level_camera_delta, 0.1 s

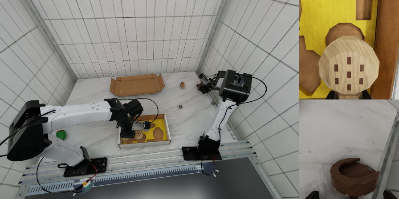R 433 640 711, -18 65 74, 76 -39 53, 72. L -96 601 275, 16 99 -1, 7 -2 -100, 28. Camera 675, 0 75 66, 100 0 0

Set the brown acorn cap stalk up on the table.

R497498514504499499501 L511514505502499495489
